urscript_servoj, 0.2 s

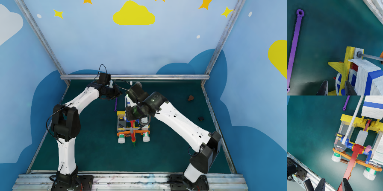R joints 48 95 101 -65 -8 29, 263 5 251, 24 46 -85, 38 -85 -36, 24. L joints -16 123 104 -34 19 -45, 517 100 121, 44 -46 -77, 23 -77 59, 25. Camera -99 -61 871, 63 -1 -78, -1 -100 0
servoj([0.8388, 1.6558, 1.7702, -1.1391, -0.1436, 0.5080]) # right
rq_move(188) # right
servoj([-0.2868, 2.1443, 1.8125, -0.6014, 0.3361, -0.7821]) # left
rq_move(185) # left

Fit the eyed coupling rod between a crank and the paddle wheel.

rq_move(187) # right
servoj([-0.3268, 2.1510, 1.9622, -0.8957, 0.1451, -0.6849]) # left
